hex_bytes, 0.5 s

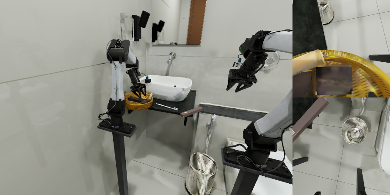R 426 204 613, -6 90 43, 96 17 -22, 39. L -27 337 866, 41 87 -27, -56 1 -83, 57. Camera 429, 0 38 93, 100 0 0

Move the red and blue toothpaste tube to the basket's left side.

80080080080080080093F69B92C8237D356986482E
